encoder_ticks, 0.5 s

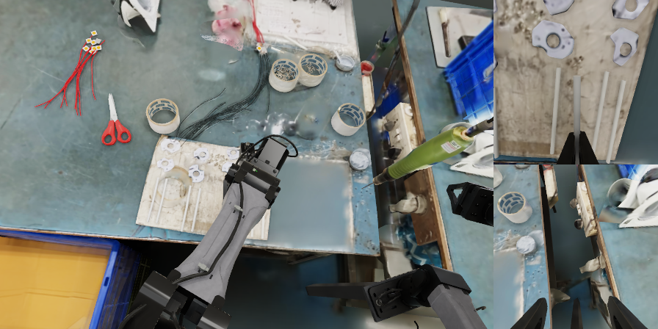R joints -31 39 52 -62 0 -2, 176 -407 215, 57 -31 -76, -48 -88 1, 61. L joints -43 113 87 -51 -4 -29, 316 33 70, 20 -8 -98, -25 -97 3, 5. Camera 141 162 755, 34 -21 -92, -27 -96 12
1701,2487,2634,1347,2043,2029,61,1555,3335,3037,1463,2006,1717,5

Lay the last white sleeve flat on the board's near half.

1701,2487,2634,1347,2043,2029,60,1642,3304,2910,1552,2042,1895,2
